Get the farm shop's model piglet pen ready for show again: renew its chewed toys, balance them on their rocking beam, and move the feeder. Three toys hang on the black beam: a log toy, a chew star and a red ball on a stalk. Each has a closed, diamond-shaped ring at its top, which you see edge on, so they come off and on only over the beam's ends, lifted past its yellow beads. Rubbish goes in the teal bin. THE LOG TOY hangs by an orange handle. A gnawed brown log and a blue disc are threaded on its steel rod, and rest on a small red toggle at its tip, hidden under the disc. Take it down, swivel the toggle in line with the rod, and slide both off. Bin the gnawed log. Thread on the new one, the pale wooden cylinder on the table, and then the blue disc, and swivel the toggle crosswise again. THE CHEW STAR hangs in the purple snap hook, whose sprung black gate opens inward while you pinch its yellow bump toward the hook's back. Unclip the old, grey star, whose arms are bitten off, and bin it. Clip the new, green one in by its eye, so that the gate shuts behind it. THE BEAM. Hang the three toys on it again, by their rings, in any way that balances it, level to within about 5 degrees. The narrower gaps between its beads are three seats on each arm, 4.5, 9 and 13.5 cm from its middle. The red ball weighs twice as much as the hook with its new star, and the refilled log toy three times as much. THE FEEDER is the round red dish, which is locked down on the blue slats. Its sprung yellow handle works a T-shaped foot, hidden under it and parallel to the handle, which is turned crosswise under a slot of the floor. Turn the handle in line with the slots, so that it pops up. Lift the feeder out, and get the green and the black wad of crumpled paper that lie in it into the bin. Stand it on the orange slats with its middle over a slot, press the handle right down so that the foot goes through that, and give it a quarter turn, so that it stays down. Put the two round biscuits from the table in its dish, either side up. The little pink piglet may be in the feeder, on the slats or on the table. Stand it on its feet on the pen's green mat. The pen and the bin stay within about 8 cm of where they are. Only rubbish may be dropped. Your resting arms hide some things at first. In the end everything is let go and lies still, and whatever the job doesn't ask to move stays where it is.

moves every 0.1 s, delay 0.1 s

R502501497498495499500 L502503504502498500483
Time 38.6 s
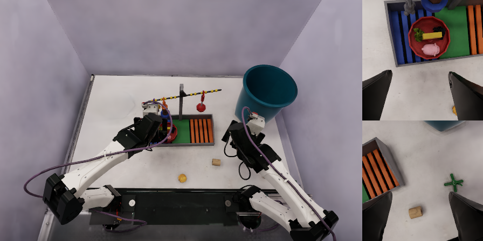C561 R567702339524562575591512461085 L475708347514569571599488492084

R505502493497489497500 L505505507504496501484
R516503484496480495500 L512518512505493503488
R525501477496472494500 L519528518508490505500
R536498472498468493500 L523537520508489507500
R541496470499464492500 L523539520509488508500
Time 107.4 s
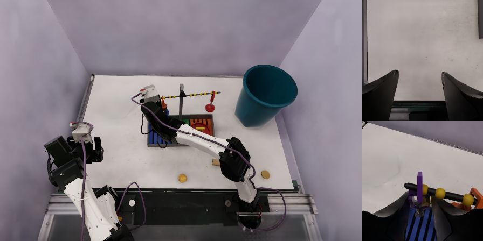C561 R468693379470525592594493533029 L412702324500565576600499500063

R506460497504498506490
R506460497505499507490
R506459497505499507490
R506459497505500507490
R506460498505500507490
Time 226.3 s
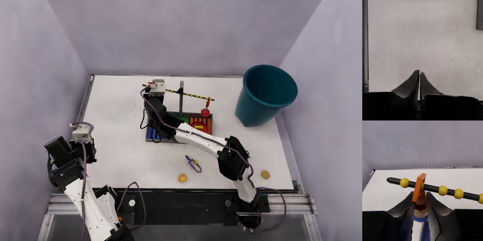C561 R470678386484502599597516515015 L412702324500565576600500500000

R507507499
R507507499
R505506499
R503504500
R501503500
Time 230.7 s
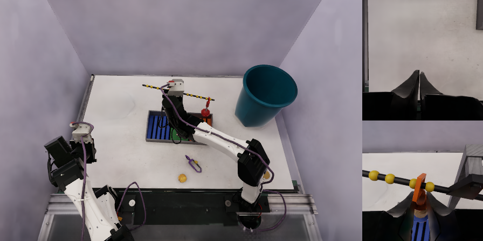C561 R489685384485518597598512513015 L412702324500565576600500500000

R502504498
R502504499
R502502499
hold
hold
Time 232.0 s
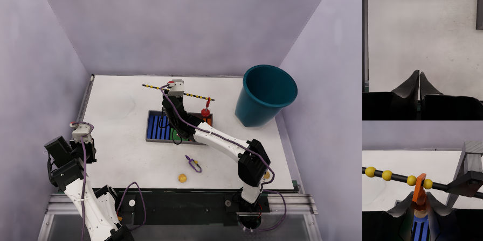C561 R490686384485520597599510513015 L412702324500565576600500500000

R502504502500499489490
R501503502500500491490
R499503502500500493490
R499502501499500494490
R499502501499500495490
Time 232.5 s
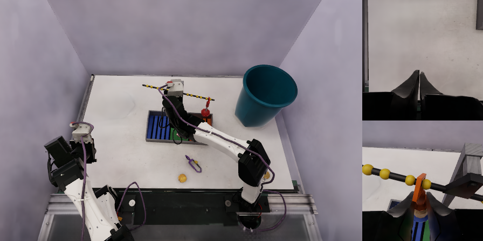C561 R491686384485520597599504514015 L412702324500565576600500500000

R498502502500500495490
R497502502
R497503502
R497502503
R498502503
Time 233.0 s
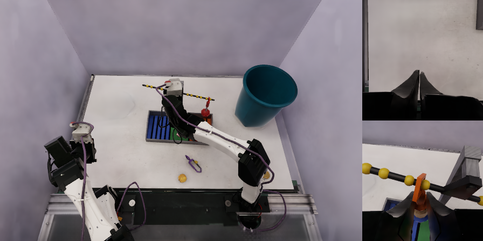C561 R492686384486521597599499514015 L412702324500565576600500500000

R498501502
R498502501
R497502501
R498502501
R498502501
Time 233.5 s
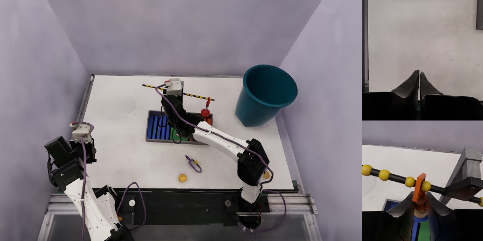C561 R491686385487521597599499514015 L412702324500565576600500500000

R499502500
R499503500
R499503499
R499503499
R499503499499500500520
R500503500499500500520
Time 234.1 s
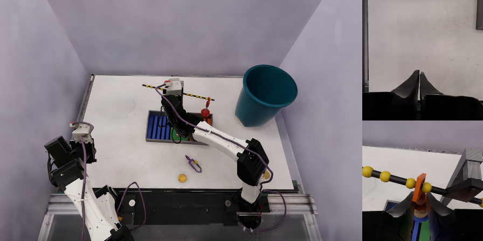C561 R491686385487520597599500513015 L412702324500565576600500500000

R500503500499500500518
hold
R501498498
R501497498
R501498498
R503497493
R505496487
R508496473499500499500
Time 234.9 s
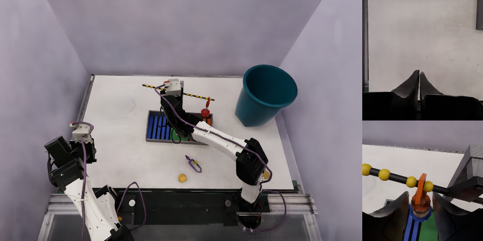C561 R491687385487521597599499513034 L412702324500565576600500500000

R510495458498500498500
R514502448494496493500
R518510446489492488500
R528531448481488479500
R533551448474483471500
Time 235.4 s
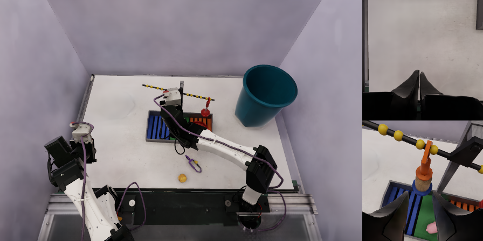C561 R492688371482527595598494520034 L412702324500565576600500500000

R535565446468480467500
R537571443465478466500
R537569442462477467500
R539566440461477469500
R540562441460479472500
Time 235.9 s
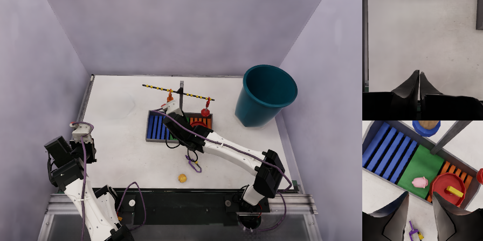C561 R501707353478564573586477546034 L412702324500565576600500500000

R540560442458480474500
R538562442457482476500
R536564443455483476500
R533558447457486480500
R531551451460489483500
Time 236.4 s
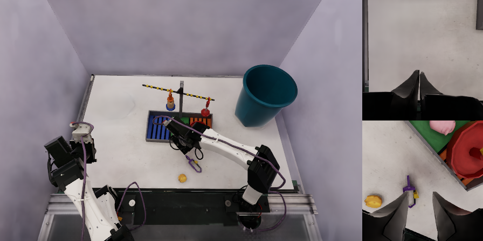C561 R512728335488594532569485570034 L412702324500565576600500500000

R525536463470492487500
R521525473478494490500
R516514481486495493500
R513507486491496495500
R513504489493497496500
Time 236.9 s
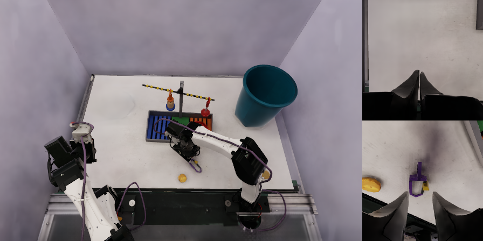C561 R516740326497600504564498577034 L412702324500565576600500500000

R512503490494498496500
R513503491494498495500
R513503491495498495500
R512503492495498495500
R509504494496499496500
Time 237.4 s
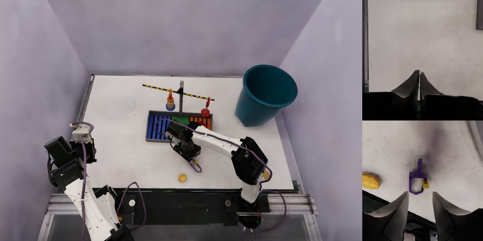C561 R517740326498600502563499577034 L412702324500565576600500500000

R506504495497499498500
R504503497
R501502499
hold
R498499502
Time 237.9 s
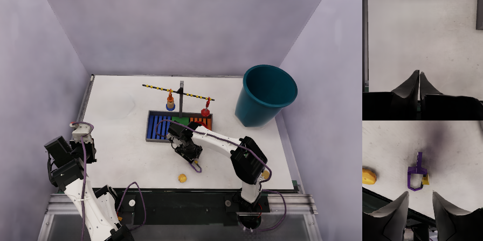C561 R520741324502600498562500578034 L412702324500565576600500500000

R498499502
R498499502
R498499502
R498499501
R498499502
R498499501
R498499501
R498499501501500500530
R498499501501500500530
R498499501501500500522
R498499501
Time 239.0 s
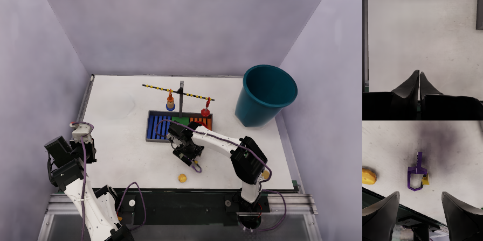C561 R520741324502600498562500578063 L412702324500565576600500500000

R498499501
R498499501
R498499501
R496505501501503502500
R495510502502506502500
R495520500502509502500
R498529496501512501500
R504532492499511498500
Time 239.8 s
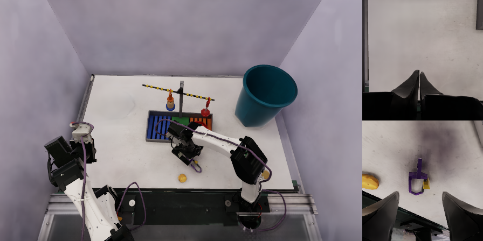C561 R518741325499600500564500577063 L412702324500565576600500500000

R507529491498509497500
R505519494498506498500
R504512496499504499500
R504507496499503499500
R505507495
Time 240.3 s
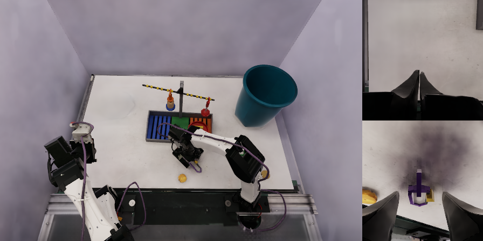C561 R519749323500600500570500571063 L412702324500565576600500500000

R506506494
R506506494
R505505495
R503503497
R501502499
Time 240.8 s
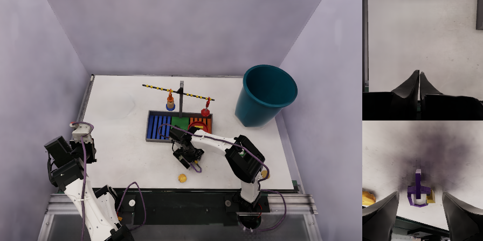C561 R520750322501600499571500570063 L412702324500565576600500500000

hold
hold
hold
R500500500500500500460
R500500500500500500460
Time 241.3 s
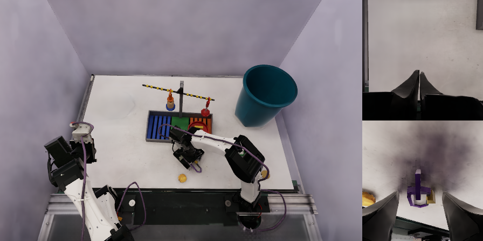C561 R520750322501600498572500570058 L412702324500565576600500500000

R500500500500500500460
R500500500500500500471
R500500500500500500472
R500500500500500500472
R502493499
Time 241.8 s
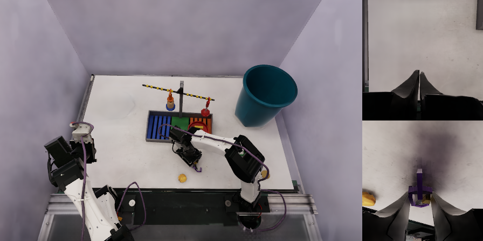C561 R520750322501600498572500570029 L412702324500565576600500500000

R503486498500499499490
R510475500502499501490
R517463503505500504490
R536455505511501509490
R554452506516501513490
R568455504518501514490
R568460505519500514490
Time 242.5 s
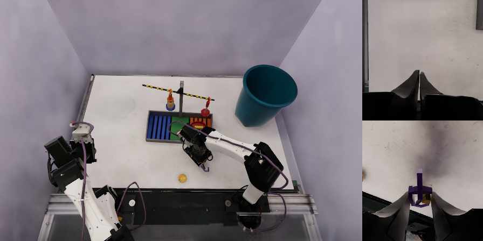C561 R532741321495600505575501566029 L412702324500565576600500500000

R563464506519498514490
R561468504518496514490
R560468504518494514490
R560468501518493514490
R557470500517494513490
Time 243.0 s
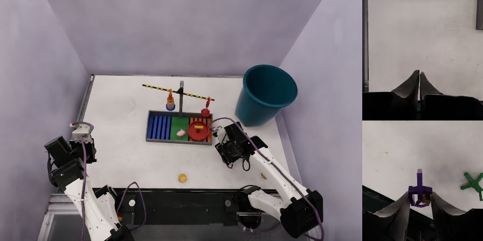C561 R559727323479593530582500558029 L412702324500565576600500500000

R552473499516494511490
R537480499512494508490
R525484500509495505490
R508486502508492503490
R499487504507492502490
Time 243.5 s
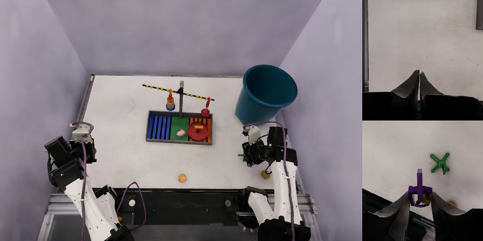C561 R580721323473586544587502550028 L412702324500565576600500500000

R496487505507492501490
R496487506506494500490
R498487506506495500490
R498487505506496500490
R499489505505497500490
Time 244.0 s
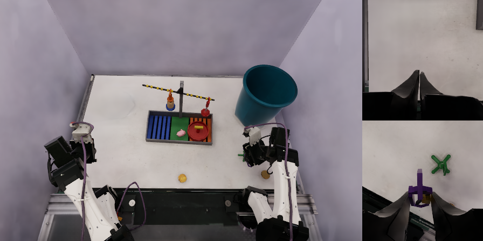C561 R579720323470584544584502554028 L412702324500565576600500500000

R499492503504498500490
R500496501
R500498500
hold
hold
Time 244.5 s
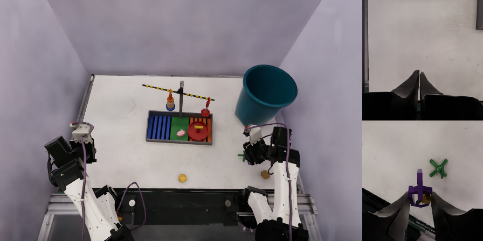C561 R579718324468582547583500556028 L412702324500565576600500500000

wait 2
R501502507501501500490
R501504514502502500490
R499510525
R498516534502502499490
R496524538
R497529537
